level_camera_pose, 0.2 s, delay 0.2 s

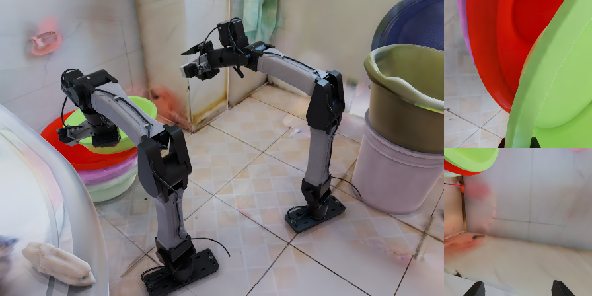R -106 483 1006, -85 33 41, -27 -94 20, 57. L -308 596 747, -5 90 42, -25 -42 87, 16. Camera 875, 0 64 77, 100 0 0
R473621501415533541473406520057 L423649437495590542475458587016

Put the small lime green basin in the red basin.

R473621501415533542473406520058 L416648440483589543471454584000
